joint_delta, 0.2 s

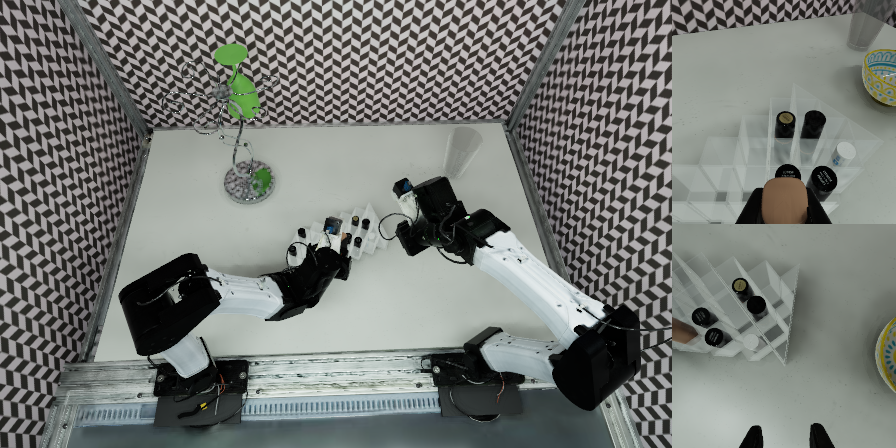R joints 29 68 54 -42 -1 0, 270 -153 164, 49 28 -83, 49 -87 0, 26. L joints -61 94 35 33 -33 -18, 279 -12 109, 83 -40 -37, -41 -91 7, 21. Camera -155 16 933, 50 -2 -86, -3 -100 0

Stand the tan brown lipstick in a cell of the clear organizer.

R500500500500500500499 L500520500535510515489
